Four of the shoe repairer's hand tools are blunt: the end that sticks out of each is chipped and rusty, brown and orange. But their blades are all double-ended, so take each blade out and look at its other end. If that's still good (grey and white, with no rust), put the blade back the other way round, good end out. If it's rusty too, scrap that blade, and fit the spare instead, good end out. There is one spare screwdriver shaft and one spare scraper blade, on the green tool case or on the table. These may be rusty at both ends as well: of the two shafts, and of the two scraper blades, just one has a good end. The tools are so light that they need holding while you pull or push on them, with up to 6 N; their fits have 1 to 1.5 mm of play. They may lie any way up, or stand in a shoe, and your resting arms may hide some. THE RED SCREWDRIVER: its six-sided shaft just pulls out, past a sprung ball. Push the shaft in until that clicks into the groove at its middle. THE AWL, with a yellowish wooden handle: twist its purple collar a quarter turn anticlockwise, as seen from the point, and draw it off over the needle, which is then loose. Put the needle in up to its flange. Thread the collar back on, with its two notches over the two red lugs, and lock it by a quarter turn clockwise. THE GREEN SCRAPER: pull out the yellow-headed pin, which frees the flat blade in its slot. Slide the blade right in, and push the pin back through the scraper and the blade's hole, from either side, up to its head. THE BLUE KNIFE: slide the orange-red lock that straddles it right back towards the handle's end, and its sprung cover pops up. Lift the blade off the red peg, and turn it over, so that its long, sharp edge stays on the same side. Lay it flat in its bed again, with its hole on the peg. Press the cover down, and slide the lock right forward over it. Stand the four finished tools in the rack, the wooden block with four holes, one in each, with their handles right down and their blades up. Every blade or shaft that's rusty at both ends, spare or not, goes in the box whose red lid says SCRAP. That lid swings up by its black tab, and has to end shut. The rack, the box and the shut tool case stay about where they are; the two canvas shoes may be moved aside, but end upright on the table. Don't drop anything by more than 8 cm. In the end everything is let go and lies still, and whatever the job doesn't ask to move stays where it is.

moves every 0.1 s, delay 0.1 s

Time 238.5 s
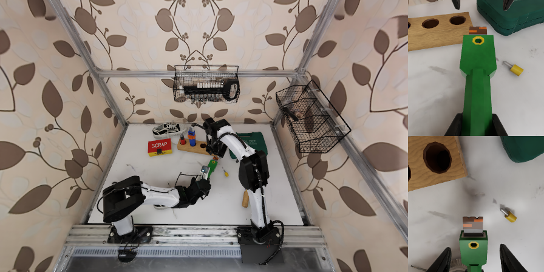C551 R519700372502600505590501457054 L505712344536555575590500457028

hold
R499515502499499500500
R497530504497498501500
R497530504497498501500
R497532504498498502500
R497529505500498503500
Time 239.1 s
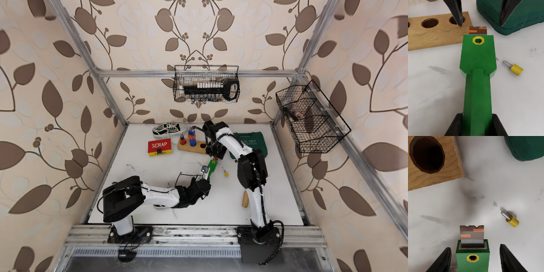C551 R519707372503600502590498457054 L505712344536555575590500457028

R497519505501499503500
R497510506502499504500
R497503506502500504500
R498502504501500503500
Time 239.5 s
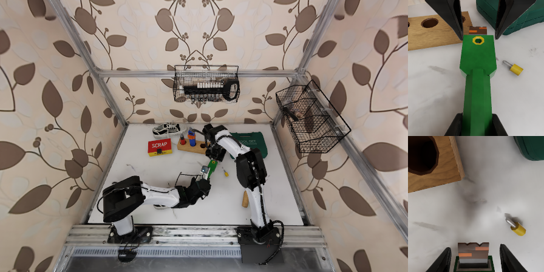C551 R519712372503600502591498458054 L505712344536555575590500457028

R499501502
R499501502
hold
hold
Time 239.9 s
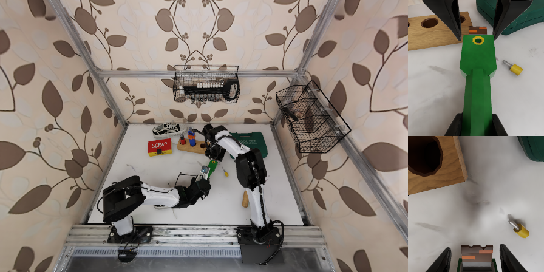C551 R518713372502600503591499458054 L505712344536555575590500457028

R500499500500499501460
R500499500500499500460
R501499500500500500464
R499499499499500501472
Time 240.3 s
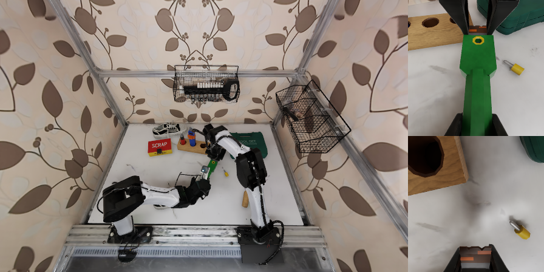C551 R518713373501600503591500459029 L505712344536556575590500457028

R500499499499500500472
R500498499500500500472
R505497511501500499490
R510496522503500499490
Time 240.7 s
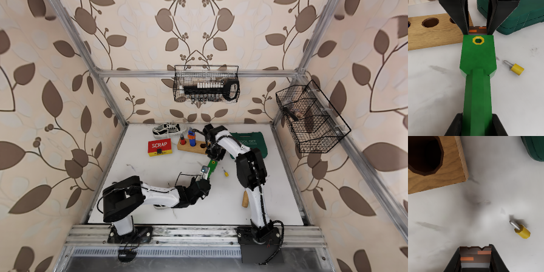C551 R518713372501600502591500459029 L505712344536556575590500457028

R509496521503500499490
R511497525
R510498524
R510499525
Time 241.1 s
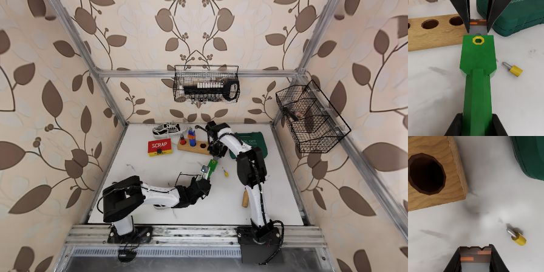C551 R521712378500600503591501458029 L505712345536555575590500457028

R508499518 L499501499
R508500515 L499501499
R506499513 L499501499
R506500513500500499490 L498501499
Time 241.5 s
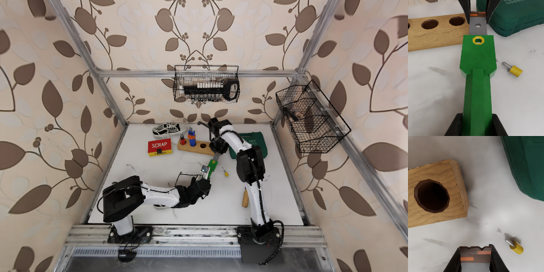C551 R523711383500600504591501458029 L505712345536555575590499457028

R506500513 L498501499
R506500513 L499501499
R505500512
R505501511
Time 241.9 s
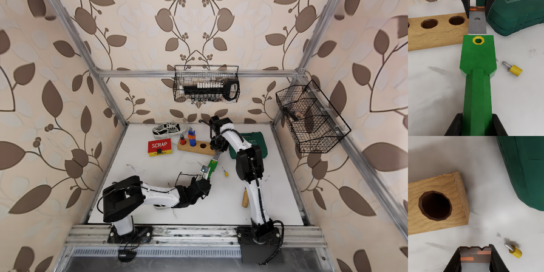C551 R524711386500600504591501459029 L505712345536555575590500457028

R504502507
R504502504
R503502501
R502502502
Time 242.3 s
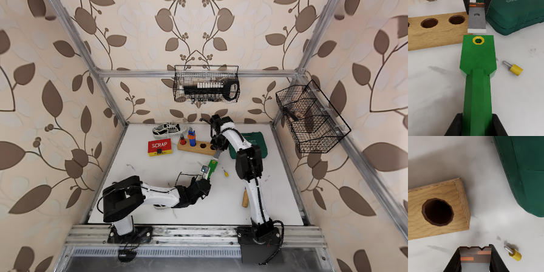C551 R525711388500600505591502459029 L505712344536556575590500457028

R502502502
R502502503
R502502502
R501501502
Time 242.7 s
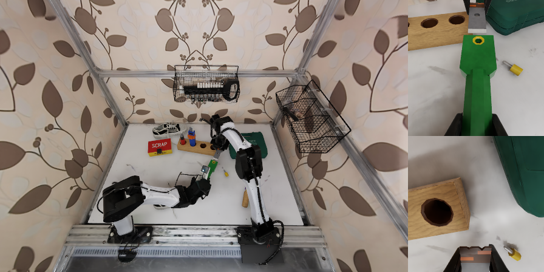C551 R525711388501600504591501459029 L505712344536556575590500457028

hold
hold
hold
hold
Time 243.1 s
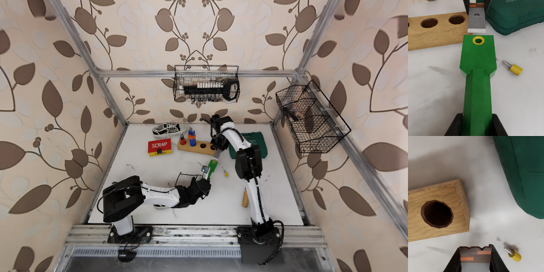C551 R525711389501600504591501459029 L505712344536556575590500457028

hold
R501500500499483499490 L494486500
R501500500499466498490 L489471500
R500500500499456497490 L487461500
R501501500499443497490 L477468501
R501500500500433497490 L468484502
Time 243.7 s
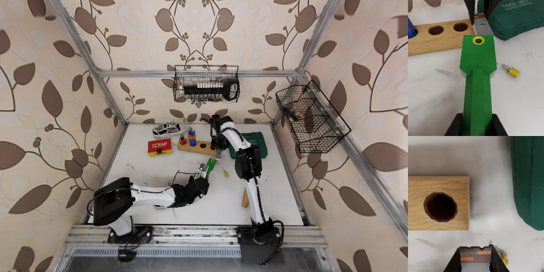C551 R526711389501600504599499486029 L503704343537555575590499456028

R500500500500424496490 L472500502
R500500500499420496490 L482508500498501504490
R509492492499436497490 L497507499498502502490
R518483485498454498490 L500504499
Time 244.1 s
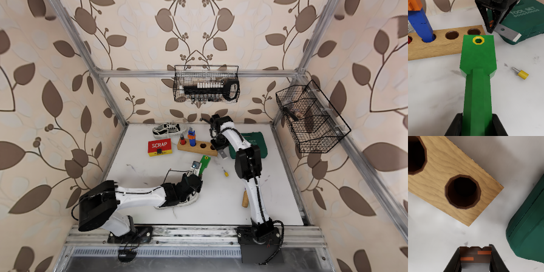C551 R526711389502600504586496552029 L495701345535554576591500458028

R523477480498470499490 L500504499
R529471478500477501490 L500503499
R532471475502479502490 L500503499
R528477475502482502490 L501502499
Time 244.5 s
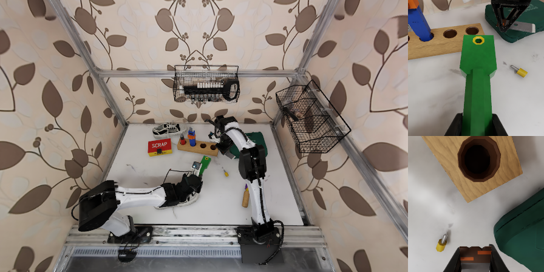C551 R534710383504600499565498576029 L495702344536555575590500457028

R527490478502482502490
R525502480502482502490
R523508480502483501490
R523512483503484502490
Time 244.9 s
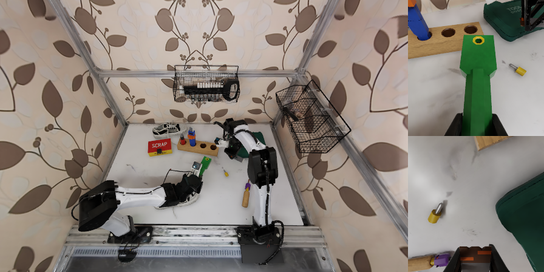C551 R544709374505600496552501585029 L495702344537555575590500456028

R521514487505484502490
R518514489505485502490
R517519491505486502490
R515523492505487502490
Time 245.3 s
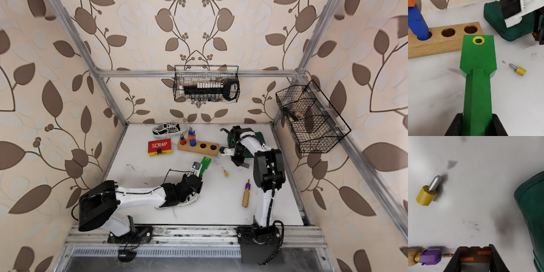C551 R553717368506600494540503591029 L495702344537555575590500456028

R513523493505488502490
R507524498505492502490
R501524504506495503490
R498515507506497503490
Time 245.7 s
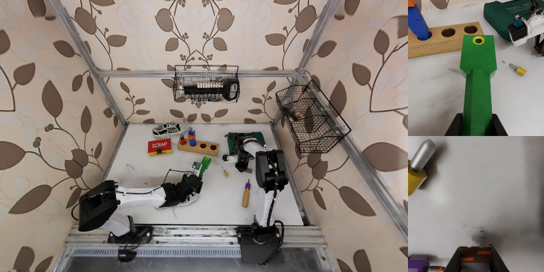C551 R557727364507600494532503595029 L495702344537555575590500456028

R497509504504498503490
R497504501502499502490
R497504497
R498504495
